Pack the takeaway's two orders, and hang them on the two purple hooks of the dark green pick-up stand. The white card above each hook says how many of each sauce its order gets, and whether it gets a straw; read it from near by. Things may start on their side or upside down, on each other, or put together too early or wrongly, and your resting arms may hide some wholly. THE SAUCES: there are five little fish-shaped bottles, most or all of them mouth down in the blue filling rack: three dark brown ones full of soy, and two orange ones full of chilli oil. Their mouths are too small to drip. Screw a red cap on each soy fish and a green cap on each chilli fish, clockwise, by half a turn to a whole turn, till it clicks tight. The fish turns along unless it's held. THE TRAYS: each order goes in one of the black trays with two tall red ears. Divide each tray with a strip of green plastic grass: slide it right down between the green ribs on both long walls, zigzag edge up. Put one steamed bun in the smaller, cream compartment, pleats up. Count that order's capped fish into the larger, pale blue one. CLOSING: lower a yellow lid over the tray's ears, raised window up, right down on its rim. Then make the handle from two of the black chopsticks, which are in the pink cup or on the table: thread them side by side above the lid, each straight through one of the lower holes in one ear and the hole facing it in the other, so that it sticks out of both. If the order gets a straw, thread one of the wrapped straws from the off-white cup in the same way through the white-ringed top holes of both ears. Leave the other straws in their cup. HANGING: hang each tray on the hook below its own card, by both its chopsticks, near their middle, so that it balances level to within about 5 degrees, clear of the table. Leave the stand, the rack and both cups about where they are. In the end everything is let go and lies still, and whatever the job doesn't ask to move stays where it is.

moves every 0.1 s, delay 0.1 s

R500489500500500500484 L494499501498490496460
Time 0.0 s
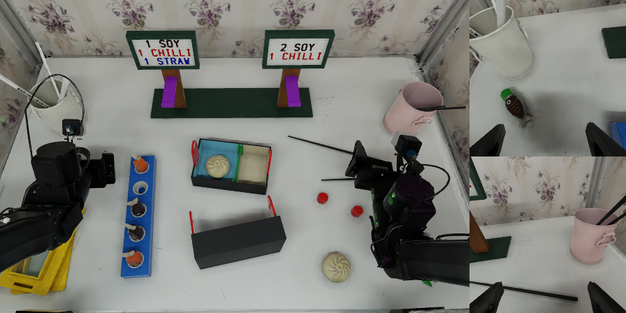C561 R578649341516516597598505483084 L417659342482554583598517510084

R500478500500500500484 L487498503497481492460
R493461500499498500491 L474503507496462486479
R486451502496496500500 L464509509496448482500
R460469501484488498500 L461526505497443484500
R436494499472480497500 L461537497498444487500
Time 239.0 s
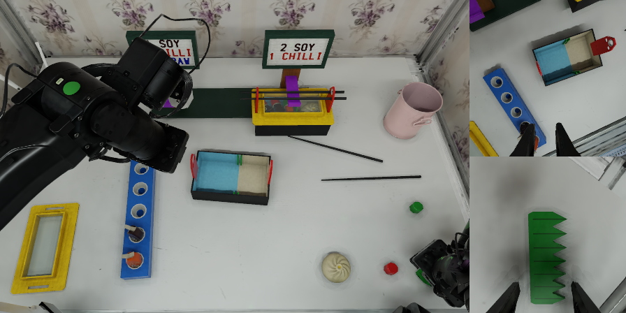C561 R602675280527595518556500417050 L474622320521594529591493458020

R498506498
R499504499
hold
hold
hold
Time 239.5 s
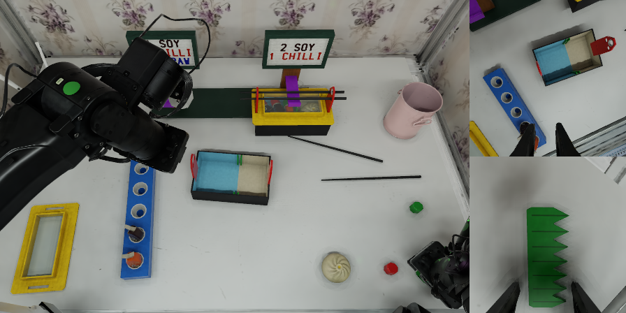C561 R602676280526595517556500417050 L474622320521594529591493458020

hold
hold
R499500499500501500495
R499500499500501500495
R500500499500501500492
R500500499500500500492
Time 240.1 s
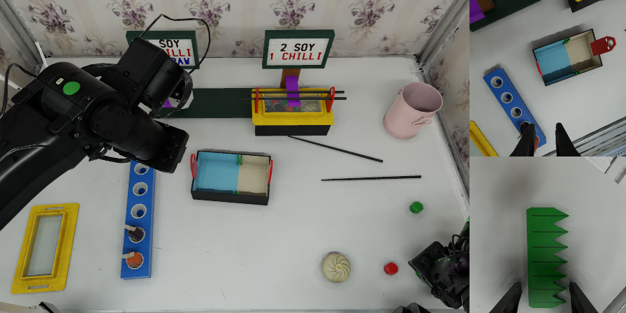C561 R601677280526595517556500417044 L474622320521594529591493458020

R500500500500500500492
R499500500500500500492
R499500500500500500492
R500500500500500500492
R500500499500501500495
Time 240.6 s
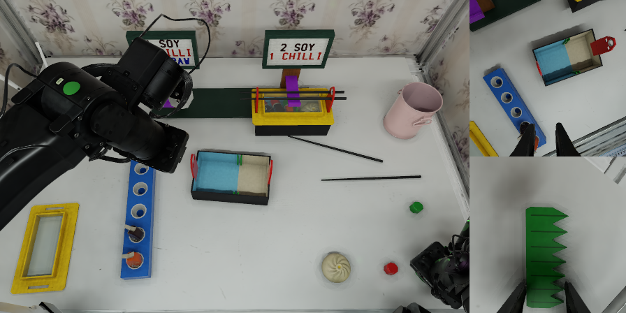C561 R602677280526595517556500417037 L474622320521594529591493458020

R500500499500500500495
R499492499500500500506
R499486499 L501499500
R495472500501497499500
R494460504503493498500
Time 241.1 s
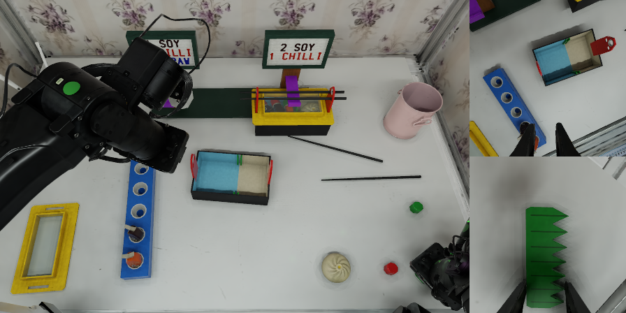C561 R601673279526595518557500418037 L474622320521594529591493458020

R478459508507478495500
R461466509508464493500
R444474509511450491500
R439476510514444489500
R438479509517442488500
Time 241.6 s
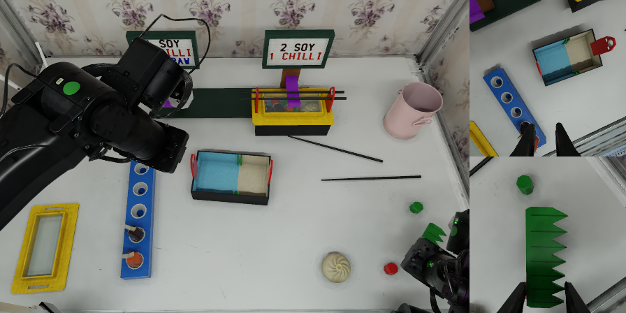C561 R586660285521586547589504454037 L474622320521594529591493458020

R439481510519443488500
R443480511522446487500
R444477515525447488500
R443472524530448490500
R440467531533447493500
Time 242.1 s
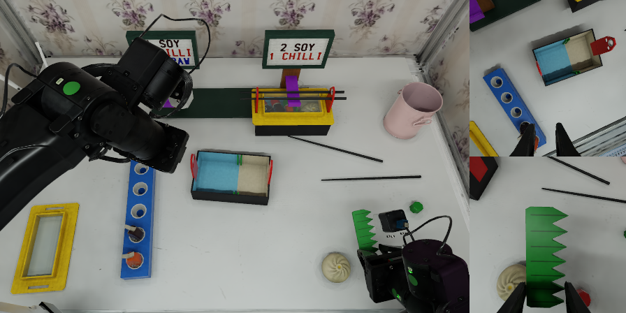C561 R559655288480569570593491536037 L474622320521593529591493458020

R433463538537445495500
R427458543540441496500
R423453549546440496500
R421445553553439497500
R420438555562440499500
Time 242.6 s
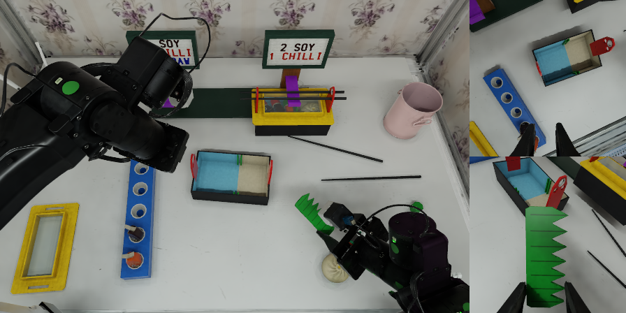C561 R539654302444555562557472577037 L474621320521593529590493458020

R421432555569441502500
R422424556577444504500
R423418557582446507500
R428420550584450508500 L503500501
R433428541581454509500 L506500502
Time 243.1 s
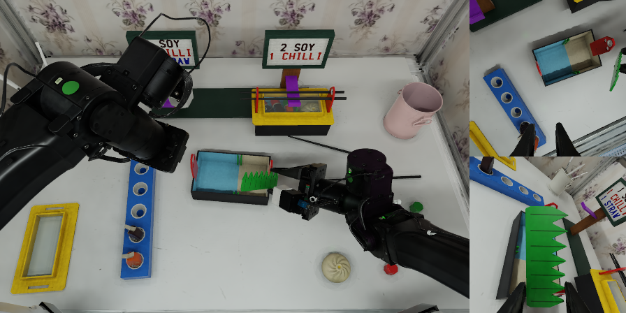C561 R514644326410523537507423564037 L474621320521593529590493458020

R448445523566463507500 L530498508
R463461510551472506500 L552499513500498500500
R480474498533482504500 L558503515
R489484495520489503500 L549508513500496501500
R493490494512493502500 L522507508500494502500
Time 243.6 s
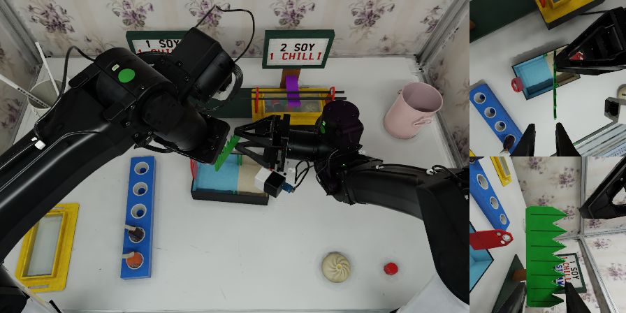C561 R501632335401504514498401514037 L494620322524593529588491454020

R494493496508496501500 L504504506501494502500
R495494498506497501500 L494502504501495502500
R495494499505497501500 L494502503501496502500
R496494500504498501500 L495502503501497502500
R497496501 L495502503
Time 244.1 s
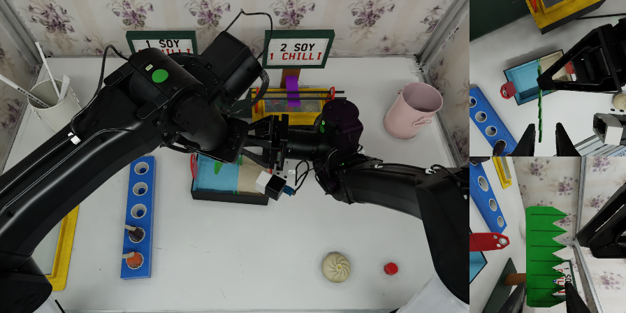C561 R500631334401502511499400508037 L497621323523593530590492457020

L496502502
L497502501
L497502501
L498502500
L498502500
